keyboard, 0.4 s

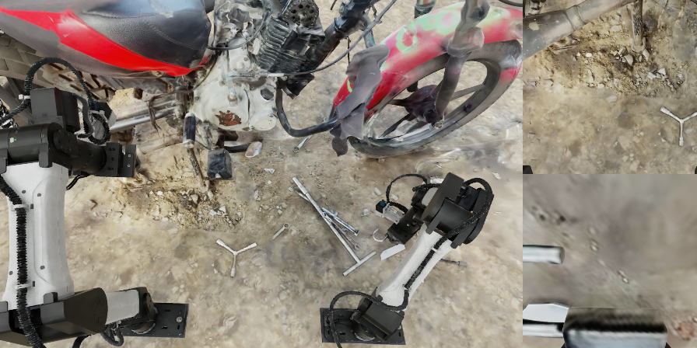R 492 995 370, -3 100 -6, 76 6 65, 44. L -316 558 374, 4 88 48, 100 -2 -4, 94. Camera 1048, 2 85 53, 100 -2 0

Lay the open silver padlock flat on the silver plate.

R> d3 f8 s24 q14 x44
